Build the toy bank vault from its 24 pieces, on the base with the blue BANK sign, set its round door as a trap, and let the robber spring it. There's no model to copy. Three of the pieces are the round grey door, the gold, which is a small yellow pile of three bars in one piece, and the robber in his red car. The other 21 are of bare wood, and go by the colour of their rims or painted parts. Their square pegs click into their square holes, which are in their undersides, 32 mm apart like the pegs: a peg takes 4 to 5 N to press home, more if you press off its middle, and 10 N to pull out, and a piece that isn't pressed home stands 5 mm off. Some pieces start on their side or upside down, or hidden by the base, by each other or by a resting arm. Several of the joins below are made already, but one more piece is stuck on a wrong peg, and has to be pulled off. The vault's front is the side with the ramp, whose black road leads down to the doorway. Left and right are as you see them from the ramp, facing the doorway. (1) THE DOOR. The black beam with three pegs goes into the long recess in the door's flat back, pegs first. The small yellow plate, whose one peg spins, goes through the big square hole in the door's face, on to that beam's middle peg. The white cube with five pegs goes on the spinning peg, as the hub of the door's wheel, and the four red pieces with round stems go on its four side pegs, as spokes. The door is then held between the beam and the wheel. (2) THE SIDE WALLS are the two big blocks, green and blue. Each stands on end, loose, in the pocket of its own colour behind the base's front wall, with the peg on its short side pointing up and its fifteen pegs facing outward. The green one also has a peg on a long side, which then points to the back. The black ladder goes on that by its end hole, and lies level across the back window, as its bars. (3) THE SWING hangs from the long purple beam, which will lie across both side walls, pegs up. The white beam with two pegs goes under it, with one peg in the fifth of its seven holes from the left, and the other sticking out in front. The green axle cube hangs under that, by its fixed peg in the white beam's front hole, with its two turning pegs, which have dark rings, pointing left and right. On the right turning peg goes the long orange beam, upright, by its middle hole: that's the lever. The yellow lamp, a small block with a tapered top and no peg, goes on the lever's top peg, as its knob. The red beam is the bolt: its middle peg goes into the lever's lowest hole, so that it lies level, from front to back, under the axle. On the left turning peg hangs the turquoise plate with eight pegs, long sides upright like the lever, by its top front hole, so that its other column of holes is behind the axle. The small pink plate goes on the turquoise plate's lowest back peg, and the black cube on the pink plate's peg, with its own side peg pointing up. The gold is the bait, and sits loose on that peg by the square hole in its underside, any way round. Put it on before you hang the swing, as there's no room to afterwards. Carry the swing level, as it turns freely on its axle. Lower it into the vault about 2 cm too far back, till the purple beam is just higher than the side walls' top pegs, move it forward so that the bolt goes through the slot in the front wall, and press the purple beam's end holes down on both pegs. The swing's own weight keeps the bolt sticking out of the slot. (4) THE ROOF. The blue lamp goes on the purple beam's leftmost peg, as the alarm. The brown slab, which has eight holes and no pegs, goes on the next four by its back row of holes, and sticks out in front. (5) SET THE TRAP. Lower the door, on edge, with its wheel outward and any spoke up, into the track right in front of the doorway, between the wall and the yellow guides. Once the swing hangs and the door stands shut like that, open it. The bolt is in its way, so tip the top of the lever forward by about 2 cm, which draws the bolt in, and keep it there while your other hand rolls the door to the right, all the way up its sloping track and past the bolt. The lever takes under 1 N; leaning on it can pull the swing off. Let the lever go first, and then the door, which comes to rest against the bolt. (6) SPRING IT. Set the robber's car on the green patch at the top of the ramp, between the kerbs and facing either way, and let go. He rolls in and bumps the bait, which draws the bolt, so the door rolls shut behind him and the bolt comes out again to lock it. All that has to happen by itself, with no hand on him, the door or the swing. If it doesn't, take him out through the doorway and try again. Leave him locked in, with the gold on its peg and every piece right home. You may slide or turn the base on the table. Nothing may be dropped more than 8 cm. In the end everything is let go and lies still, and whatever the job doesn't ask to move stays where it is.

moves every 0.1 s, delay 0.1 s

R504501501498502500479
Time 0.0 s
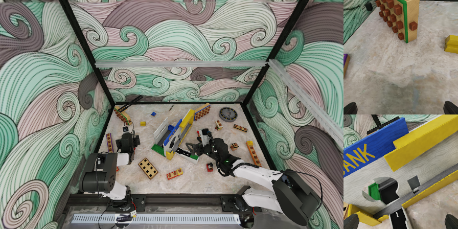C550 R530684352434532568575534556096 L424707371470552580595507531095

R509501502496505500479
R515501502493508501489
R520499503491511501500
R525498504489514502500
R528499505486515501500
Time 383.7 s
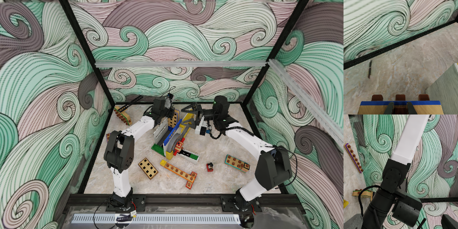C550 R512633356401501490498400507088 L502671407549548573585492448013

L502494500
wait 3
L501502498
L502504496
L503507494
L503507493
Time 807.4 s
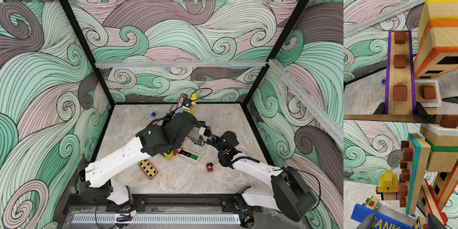C550 R520644346409481537542462583069 L506617352512537592593528477031

R464499481480495505500 L490511529486501501490
R466499488481498504500 L492511522487502501490
R466497491481501503500 L494508517489505501490
R465500492481502502500 L496506514490507501490
R462502488480502502500 L495504513491508500490
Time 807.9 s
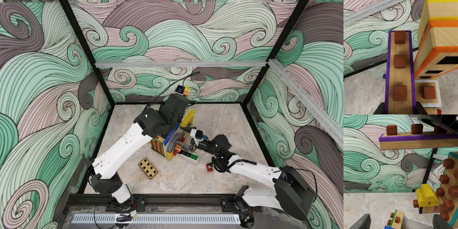C550 R505643337407483534536482591069 L500618363511548587594524475031

R462505487480503501500 L496501511493510500490
R463508486481505500500 L498500509494511500490
R464508486481505500500 L500498507495513500490
R465512488481508500500 L500499508496513500490
R466515489481510500500 L499502511495513499490
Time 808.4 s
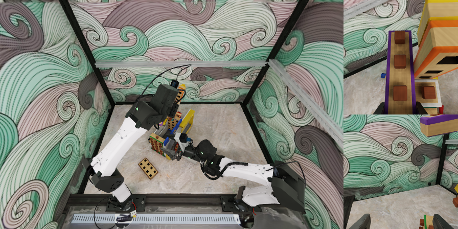C550 R490646329407490536536501593069 L496617367518553583592522466031

R470516491482510500500 L500505511495512499490
R473521495482513501500 L498508513494511498490
R476524498482516502500 L498512516492511497490
R482520500486514502500 L500512514493509497490
R486523505487516504500 L498518516491509496490
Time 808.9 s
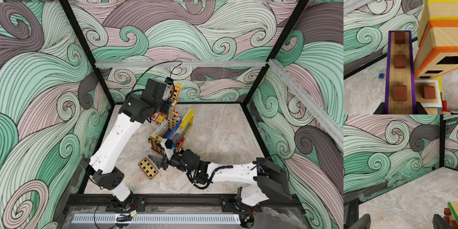C550 R477656323412501547546520586069 L491619372525558578589519457031

R489525511487519506500 L496523517489509495490
R491517509490516506500 L497520514490507495490
R495520511491517507500 L496524515489506494490
R499518515492519510500 L497526513488507493490
R499512513494516510500 L500521509490507493490
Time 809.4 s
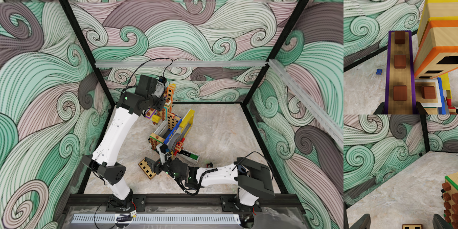C550 R473671327424509565564532570069 L485626379531565570588509453031

R501519512493516509500 L499525508490506493490
R503518513494517510500 L502530506489506493490
R504521512494518511500 L509529502491507494490
R505523510495517510500 L512519501495506494490
R505514507496513509500 L515509500499505495490
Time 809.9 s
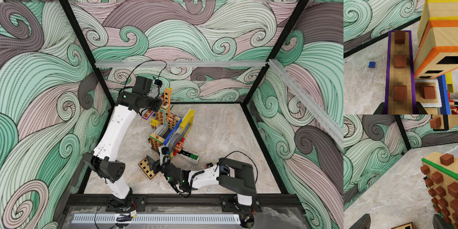C550 R474683331437511577574539555069 L482636381533571562587502452031

R505507505497511509500 L515501499501504495490
R504503504498510509500 L513497498502504495490
R503505502499508508500 L513496497502504495490
R502506500499506506500 L512495495502503495490
R501505500499505505500 L511493494502503495490
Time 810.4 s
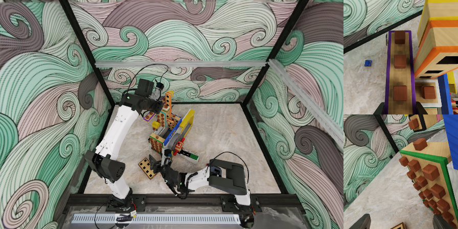C550 R477690334448510585578546542069 L483641382534573560587501450031

R501504499499505504500 L511491494502503495490
R501505499499505504500 L510491494502503494490
R501506498500504503500 L510492494502502495490
R501507498500504503500 L511493494502502495490
R500504498500503503500 L511492494502502495490
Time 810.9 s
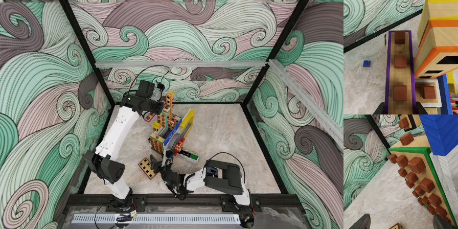C550 R478692335452510587579549538069 L484641381534572560586501450031

R499502497500502502500 L509491495502502495490
R498499497 L507491496502501495490
R497498497 L506490496502501495490
R497498496 L506491496501501495490
R496498496 L506491496501501495490
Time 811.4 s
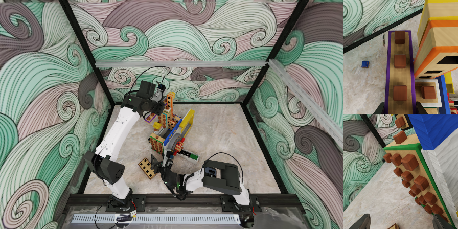C550 R479693335454510588579549536069 L485642381535572560586501449031

R497499496 L506491496501501495490
R497499496 L506491496501501495490
R497499496 L506491496501501495490
R497499496 L506491496501501495490
R497499496 L506491496501502496490
R497499496 L506493496501502496490
R497499496 L505495498501502497490
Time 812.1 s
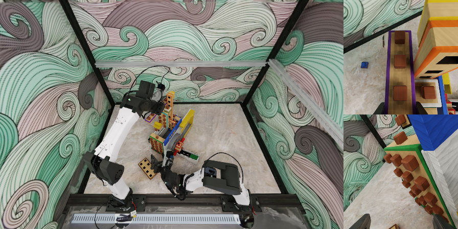C550 R479693335454509589579550535069 L485640381536571561586499449031

R497499496 L505497499
R498500498 L504499499
L504500499
L503501498
L503500498
L503500498
